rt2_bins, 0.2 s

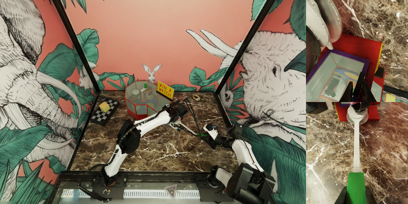R 232 -271 116, 52 62 -58, 77 -64 0, 24. L 353 -24 136, 54 15 -83, -71 62 -35, 14. Camera -122 58 874, 65 0 -76, 1 -100 1

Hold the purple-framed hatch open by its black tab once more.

0 128 128 128 128 128 128 255 116 138 128 126 127 129 223
